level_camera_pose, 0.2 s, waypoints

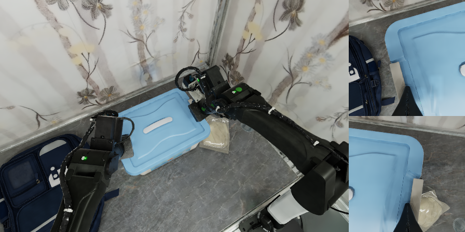R 76 593 373, -32 85 41, 79 1 61, 0. L -184 593 230, -11 85 51, 97 0 22, 0. Camera 787, 0 87 50, 100 0 0
R519648343468585541579501561000 L454648308489585551597500522000

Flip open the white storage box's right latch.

R523650344469586540579500561000 L452650305489586550598500522000
